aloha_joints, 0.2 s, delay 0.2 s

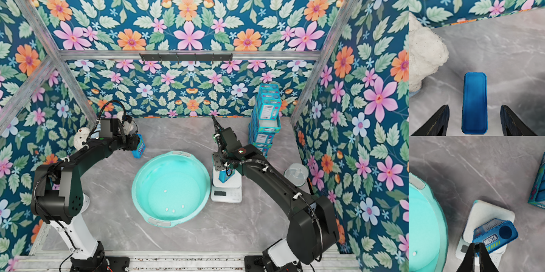R joints 29 86 72 -43 8 12, 348 -137 185, 53 14 -84, 26 -97 1, 7. L joints -1 107 73 -12 9 9, 500 266 124, 68 -17 -71, -24 -97 0, 60. Camera -112 -61 905, 63 -1 -78, -1 -100 0
[-0.023, 1.859, 1.279, -0.216, 0.152, 0.150, 0.64, 0.514, 1.496, 1.259, -0.755, 0.136, 0.211, 0.07]

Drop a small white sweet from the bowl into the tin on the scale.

[-0.023, 1.859, 1.279, -0.216, 0.152, 0.150, 0.65, 0.360, 1.418, 1.150, -0.627, 0.016, 0.034, 0.02]
